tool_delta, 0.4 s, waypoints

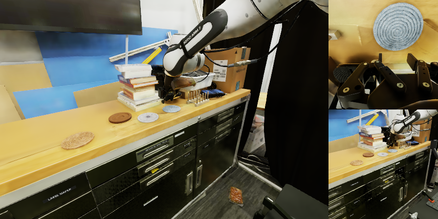R 10 242 722, -20 94 28, -81 0 -58, 60. Camera 626, -2 38 92, 100 4 0

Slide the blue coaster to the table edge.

R491504524500500500501
